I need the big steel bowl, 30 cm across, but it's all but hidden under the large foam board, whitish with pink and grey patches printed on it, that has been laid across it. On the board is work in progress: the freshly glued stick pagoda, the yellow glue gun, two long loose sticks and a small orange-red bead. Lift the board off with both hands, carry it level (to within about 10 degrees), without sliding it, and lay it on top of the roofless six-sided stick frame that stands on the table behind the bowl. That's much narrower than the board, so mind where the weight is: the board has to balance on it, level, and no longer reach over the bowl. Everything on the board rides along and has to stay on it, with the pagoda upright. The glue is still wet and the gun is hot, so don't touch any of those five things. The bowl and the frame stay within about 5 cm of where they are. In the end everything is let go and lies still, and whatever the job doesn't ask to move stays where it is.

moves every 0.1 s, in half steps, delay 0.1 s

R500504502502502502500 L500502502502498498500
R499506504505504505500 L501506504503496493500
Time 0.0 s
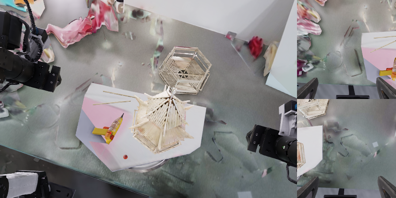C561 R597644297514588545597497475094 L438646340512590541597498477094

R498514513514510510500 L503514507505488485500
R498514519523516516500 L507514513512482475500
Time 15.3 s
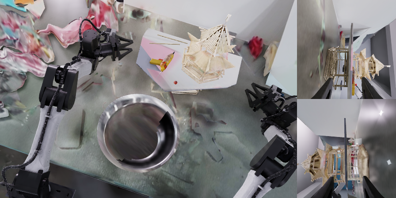C561 R631696376444502583502600499046 L501696422595502530501400503047

L502496500
L502496500
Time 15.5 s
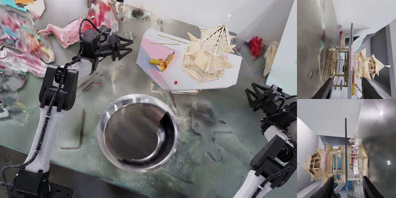C561 R631696376444502583503600499046 L501696422595502530501400503047

L502496500
L502496500
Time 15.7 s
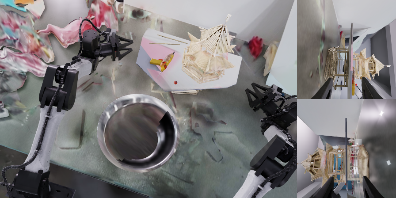C561 R631696376444502583503600500046 L501696422595502530501400503047

L500496500
L500496500
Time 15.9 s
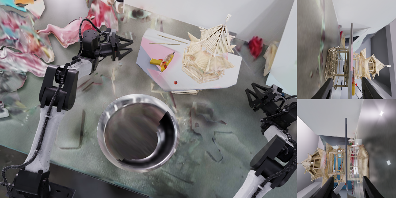C561 R631696376444502583503600500046 L501696422595502530501400503047

L500496500
hold
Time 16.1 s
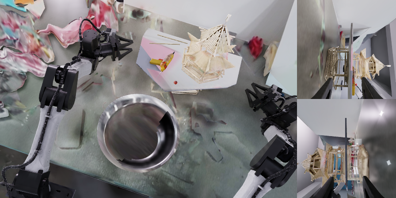C561 R631696376444502583502600499046 L501696422595502530501400503047

L500496500
hold
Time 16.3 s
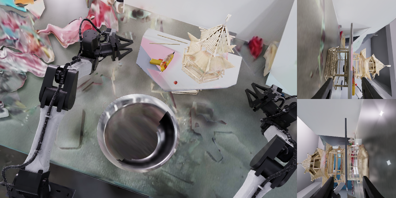C561 R631696376444502583502600499046 L501696422595502530501400503047

hold
hold
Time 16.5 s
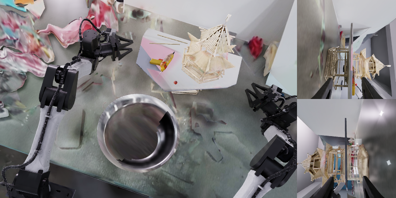C561 R631696376444502583502600499046 L501696422595502530501400503047

hold
hold
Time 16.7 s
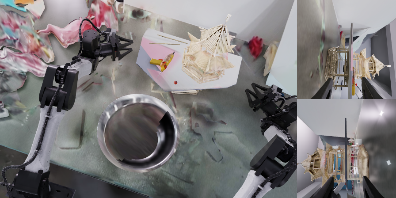C561 R631696376444502583502600499046 L501696422595502530501400503047

hold
hold
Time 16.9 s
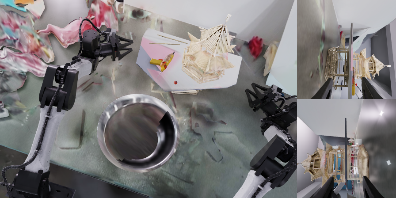C561 R631696376444502583502600499046 L501696422595502530501400503047

done
